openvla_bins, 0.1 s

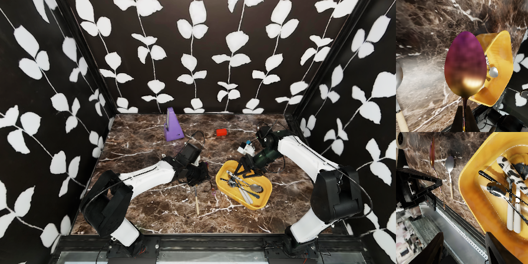R 181 179 788, -64 63 44, 73 33 60, 54. L 45 205 831, 63 39 67, 74 -55 -38, 3. Camera 877, 1 -63 -77

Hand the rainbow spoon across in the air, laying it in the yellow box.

119 133 128 128 124 130 146 131 129 127 128 130 126 0
